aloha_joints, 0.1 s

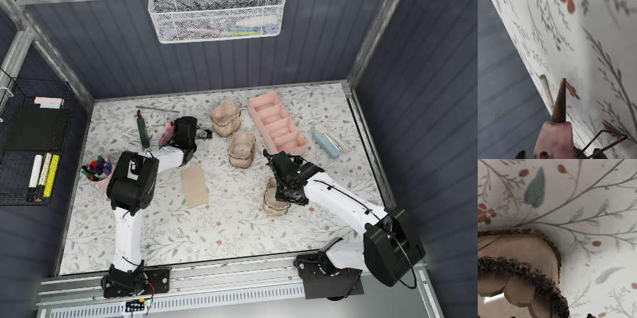R joints 30 77 48 -54 9 47, 218 -209 68, 18 -6 -98, -31 -95 0, 45. L joints -22 132 81 18 -36 93, 566 171 41, 85 27 -45, -51 26 -82, 42. Camera -83 -29 936, 47 -2 -88, -9 -100 -2
[-0.387, 2.312, 1.412, 0.322, -0.627, 1.623, 0.45, 0.531, 1.347, 0.842, -0.936, 0.152, 0.823, 0.47]

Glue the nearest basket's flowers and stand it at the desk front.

[-0.389, 2.308, 1.415, 0.331, -0.623, 1.627, 0.45, 0.531, 1.347, 0.842, -0.936, 0.152, 0.823, 0.47]
